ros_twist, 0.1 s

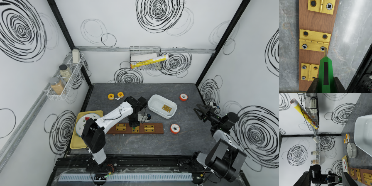R 298 -327 251, 71 71 0, -1 1 -100, 49. L 220 97 146, -4 1 -100, -98 -19 4, 21. Camera -122 74 900, 64 -2 -77, 0 -100 2

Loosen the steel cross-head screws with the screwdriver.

right_twist: {linear: {x: 0.000, y: 0.000, z: 0.000}, angular: {x: 0.00, y: 0.00, z: 0.00}}
right_gripper: {position: 0.049}
left_twist: {linear: {x: -0.004, y: 0.010, z: -0.009}, angular: {x: -0.13, y: -0.20, z: -1.49}}
left_gripper: {position: 0.000}
